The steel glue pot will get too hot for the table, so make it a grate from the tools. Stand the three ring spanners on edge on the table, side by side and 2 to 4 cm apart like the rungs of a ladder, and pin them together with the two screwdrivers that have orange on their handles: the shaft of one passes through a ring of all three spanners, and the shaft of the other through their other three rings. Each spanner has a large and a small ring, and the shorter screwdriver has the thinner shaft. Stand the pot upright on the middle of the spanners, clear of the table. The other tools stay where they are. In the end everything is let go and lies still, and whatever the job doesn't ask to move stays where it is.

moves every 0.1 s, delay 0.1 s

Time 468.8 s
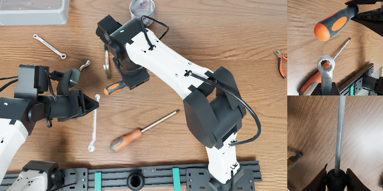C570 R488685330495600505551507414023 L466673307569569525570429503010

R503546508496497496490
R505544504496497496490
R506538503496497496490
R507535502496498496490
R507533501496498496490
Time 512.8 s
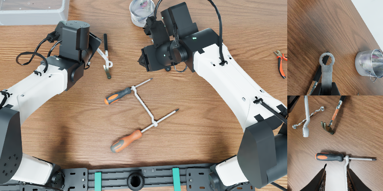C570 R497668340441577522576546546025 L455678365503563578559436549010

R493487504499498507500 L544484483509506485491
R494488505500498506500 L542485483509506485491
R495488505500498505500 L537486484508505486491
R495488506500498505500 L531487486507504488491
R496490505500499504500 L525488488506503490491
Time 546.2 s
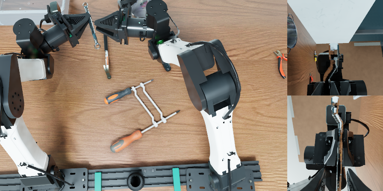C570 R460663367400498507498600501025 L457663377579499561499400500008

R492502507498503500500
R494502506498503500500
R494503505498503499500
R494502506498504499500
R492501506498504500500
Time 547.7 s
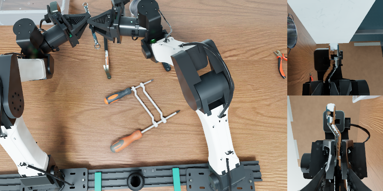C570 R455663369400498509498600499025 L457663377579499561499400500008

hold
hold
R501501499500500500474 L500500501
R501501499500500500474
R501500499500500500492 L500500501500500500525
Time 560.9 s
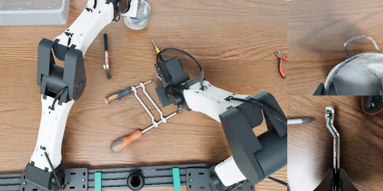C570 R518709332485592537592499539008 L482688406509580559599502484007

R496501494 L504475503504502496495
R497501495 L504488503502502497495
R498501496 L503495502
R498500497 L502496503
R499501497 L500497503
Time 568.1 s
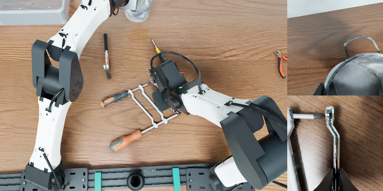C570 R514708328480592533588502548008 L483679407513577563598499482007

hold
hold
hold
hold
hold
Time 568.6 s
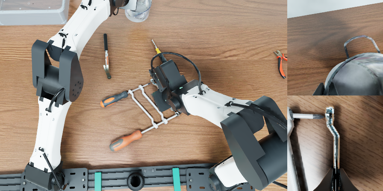C570 R514709328480592533588501548008 L483679407513577563598499482007

hold
R501500500500498500492
R502501500500496500492
R503501501500494500492
R503501501500492501492
R501500500500493501492
R498500499499494501492
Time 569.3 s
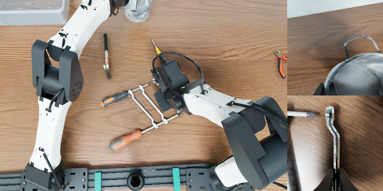C570 R516709328481592534587500549008 L483679407513577563598499482007

R496500499499495501492
R497500499499496502492
R497500500499497502492
R497500500
R497500500
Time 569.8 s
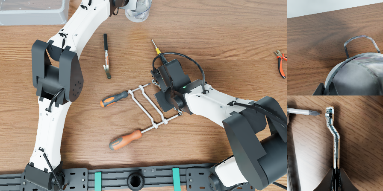C570 R516709328479592532585501553008 L483679407513577563598499482007

hold
hold
hold
hold
hold
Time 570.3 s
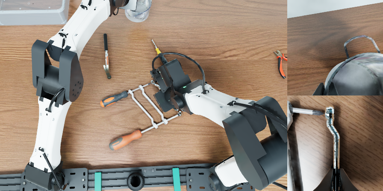C570 R516709328478592532584502554008 L483679407513577563598499482007

R500500501500500500514
R500500501500500500505
hold
hold
hold
hold
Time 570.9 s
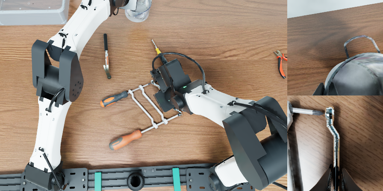C570 R516709328478592532584502554013 L483679407513577563598499482007

hold
R500500501500500500487
R500500501500500500487
R500500501500500500492
R500500501500500499492
R500500501500500499492
R498500499
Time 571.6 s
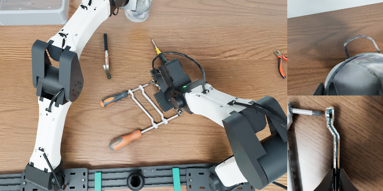C570 R516709328478592532584502554008 L483679407513577563598499482007

R496501497
R494501496
R493501495
R494500495
R496501496
R497501497
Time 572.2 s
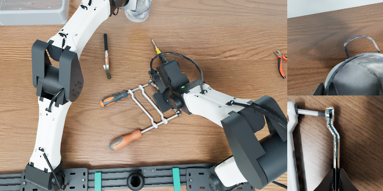C570 R514709327477592531584502554008 L483679407513577563598499482007

R498501497
R498500498
R498500497
R498501498
R499501498
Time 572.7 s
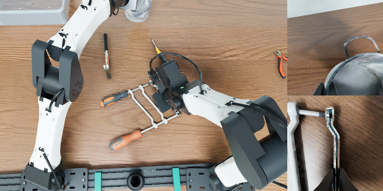C570 R514709327478592532584502554008 L483679407513577563598499482007

hold
hold
hold
R498501497
R495500496
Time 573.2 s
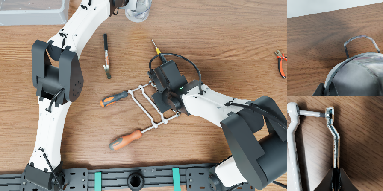C570 R514709327478592532585501553008 L483679407513577563598499482007

R495500496
R495501496
R495501497
R496501497
R498500498
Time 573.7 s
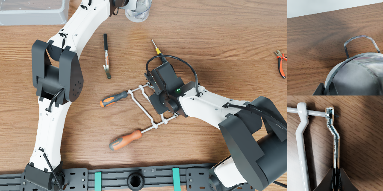C570 R511709326478592532584501554008 L483679407513577563598499482007

hold
hold
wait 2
R501500500500500500514 L500501500
R500500500500500501513 L500501499500499501495
R501492500500500501510 L504502485500503500495
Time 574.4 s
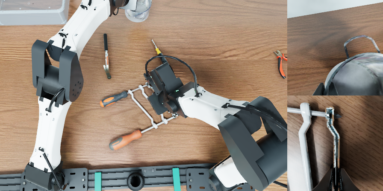C570 R511709325478592532584501554015 L483679407513577563598499482007

R501483499 L507503471499507500495
R502476500 L510502456498511500495
R499469505504500503500 L513487453500513499495
R500470504504500503500 L519476453503515497495
R503472501503500502500 L521477452503516497495
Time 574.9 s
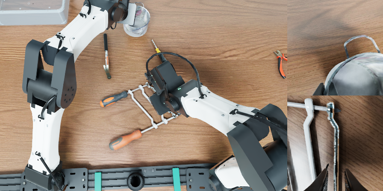C570 R512704323480593530584501554020 L483686396516580558597499475007

R505471499503501502500 L520484450501516498495
R506470499504501502500 L518491449500516498495
R508472497504500503500 L517493450500516498495
R511476494504500502500 L517491449500516498495
R514480491503500502500 L517490450501516497495
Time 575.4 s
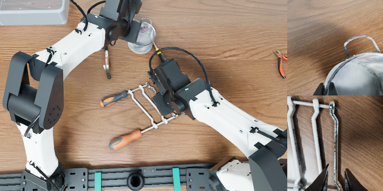C570 R515695320479593530584501553020 L488685378526580554591497459007

R517484489 L518490450501517497495
R519489485 L517492449500517497495
R520494482 L517494449500516497495
R521500479 L516495448500516497495
R521502478 L516495447500516497495
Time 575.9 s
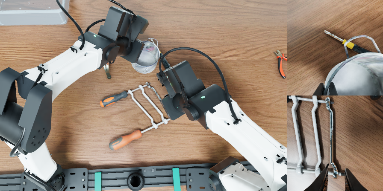C570 R520688315478592533585501553020 L493684360537581547583495444007

R521503477 L515495448500516497495
R519504480 L515495450500516497495
R516505484 L514496454500514497495
R513506486 L512497459500513497495
R511507487 L510497464500511498495
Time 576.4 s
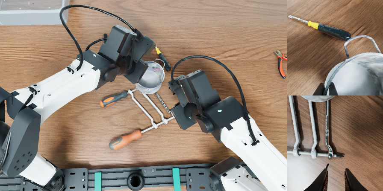C570 R527686309478592534585501552020 L498684343545581538572492431007

R509507489 L507497471500509498495
R508507489 L506497474501508498495
R508507489 L504498476500507498495
R508507490 L504498478500507498495
R508507491 L504498479500506498495
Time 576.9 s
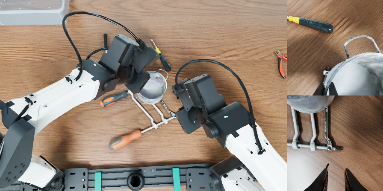C570 R529686306478591534585501553020 L500684336548581535567492426007

R507507491 L504498479500506498495
R507507491 L504498479500506498495
R507507491 L504498480500506498495
R506508492 L503498483500505498495
R505508493 L502498486500504498495
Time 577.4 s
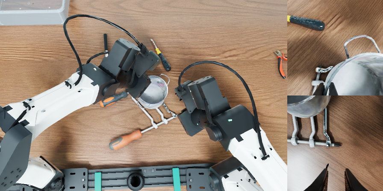C570 R531685305478591534585501553020 L501684332550581533564491424007

R504509494 L501498488500504498495
R504509494 L501498488501504498495
R503508494 L501499488501503498495
R503508495 L501498488500503498495
R502506496 L502498491
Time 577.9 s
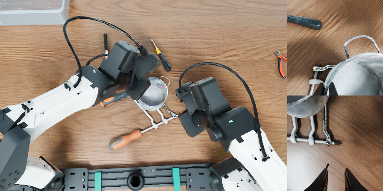C570 R532686304478592533585501553020 L501684330551580532563491423007

R501503498 L501499495
L500501497
L500501498
hold
hold
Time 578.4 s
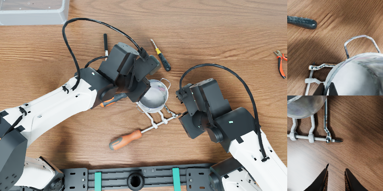C570 R532687303478592532584502554020 L501684329552579531561490422007

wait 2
L500508501
L499514502501501499495
L499518502
L498520500498501500495
L498520500
L498522500497500501495
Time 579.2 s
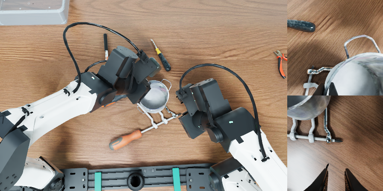C570 R532687303478592532584502554020 L502686329556577532560491420007

L497522501497500502495
L496521502497499502495
L496521502497499502495
L496520502497499502495
L496518501496499503495
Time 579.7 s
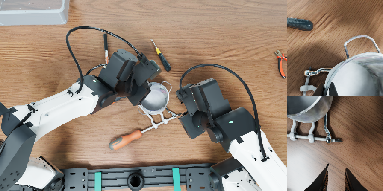C570 R532687303478592532584502554020 L503689329557576532559490420007

L496515502496499503495
L496513502497499502495
L496512502497499502495
L496512502497499502495
L497510502498499502495
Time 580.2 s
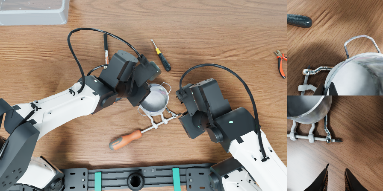C570 R532687303478592532584502554020 L502691328556577531559490420007

L498505502
L499502502
L499502501
L499502502
L499502501
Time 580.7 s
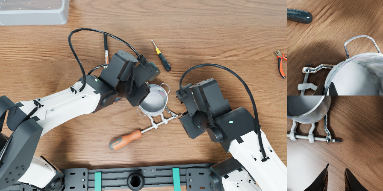C570 R532687303478592532584502554020 L502693328555578530559489420007

L499502501
L499501501
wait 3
L500501501500500501537
L500501501500500500537
L500499501500500500522
L501494501
L501494501
L502494501
L501480501
L501465501
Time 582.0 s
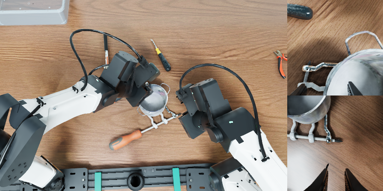C570 R532687303478592532584502554020 L501695328553580529560489420042

L495447504503500497500
L489435507506500495500
L476450505505500496500
L469467502504501496500
L466482499502503497500
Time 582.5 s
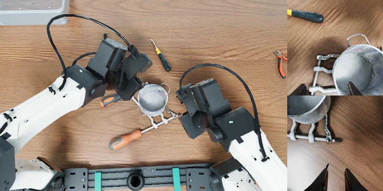C570 R532687303478592532584502554020 L493680329552580531562490422042

L466489494501504497500
L469495490500505498500
L474498488499505498500
L480499489499506498500
L486500489500505498500
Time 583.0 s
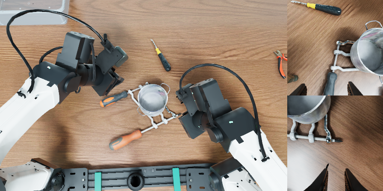C570 R532687303478592532584502554020 L478675331552579533563491423042

L489500489500505498500
L491501489499504498500
L492501490498504498500
L494502490498504498500
L495501490499503498500
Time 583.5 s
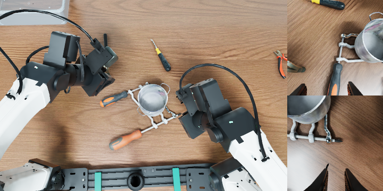C570 R532687303478592532584502554020 L472674330552579533562491422042

L495499491499503498500
L494500490499503498500
L497501491499503498500
L501500492499503497500
L503501491498502497500
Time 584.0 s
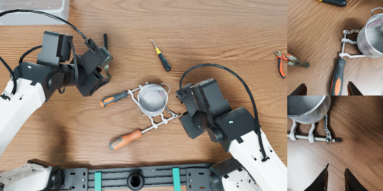C570 R532687303478592532584502554020 L469673330552579533561492421042

L502502491498502497500
L502502491498502498500
L502502491498502498500
L502501493
L502501496
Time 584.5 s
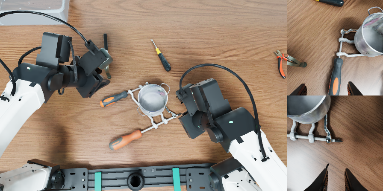C570 R532687303478592532584502554020 L470674328554578531560491421042

L501501498
hold
hold
hold
hold
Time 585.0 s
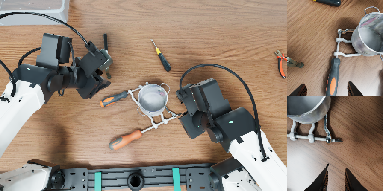C570 R532687303478592532584502554020 L470674328555578530559489420042

hold
hold
hold
hold
hold
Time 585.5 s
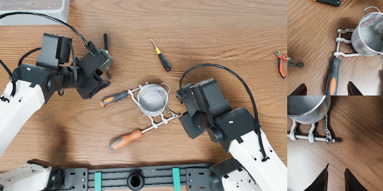C570 R532687303478592532584502554020 L470674328555578530559489420042

hold
hold
hold
hold
hold
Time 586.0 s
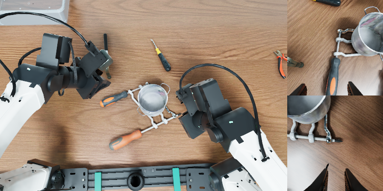C570 R532687303478592532584502554020 L470674327555578530559489420042

done
